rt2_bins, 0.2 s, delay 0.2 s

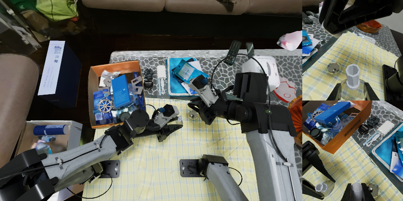R 225 -154 206, 40 56 -73, 74 -66 -10, 15. L 168 -109 147, 19 -94 -27, -93 -27 26, 33. Camera 51 -5 698, 36 -1 -93, -1 -100 0

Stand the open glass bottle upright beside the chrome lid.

0 133 117 101 110 141 113 255 128 122 107 140 122 137 255
